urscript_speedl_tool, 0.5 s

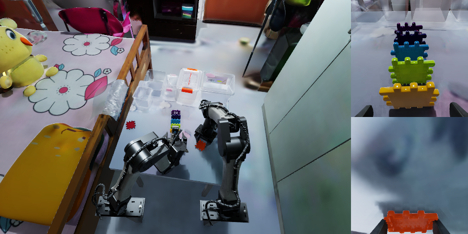R 147 919 444, -16 96 -25, 83 -1 -56, 49. L 1 912 492, 3 31 95, 100 2 -4, 82. Camera 934, 0 83 55, 100 0 0

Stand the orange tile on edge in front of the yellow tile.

speedl(in_tool([-0.001, -0.006, -0.024, 0.00, 0.00, 0.00]), a=5) # right
rq_move(148) # right
speedl(in_tool([0.047, -0.031, -0.065, -0.12, -0.24, 0.23]), a=5) # left
rq_move(33) # left
